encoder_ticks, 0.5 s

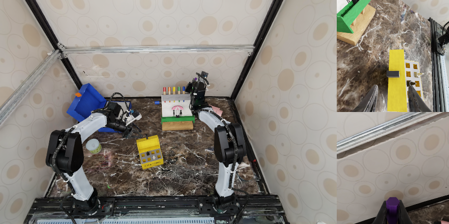R joints 13 112 85 24 19 21, 595 -222 311, 99 -9 -5, -10 -93 -34, 15. L joints -11 105 77 -51 55 46, 330 97 161, -6 -83 -56, -88 -23 42, 44. Camera -127 -55 897, 64 -1 -77, -1 -100 0
2201,3322,3020,2319,2259,2282,15,1917,3244,2921,1473,2675,2569,44

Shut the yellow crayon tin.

2212,3338,2986,2368,2271,2283,0,1861,3253,2869,1610,2659,2476,45
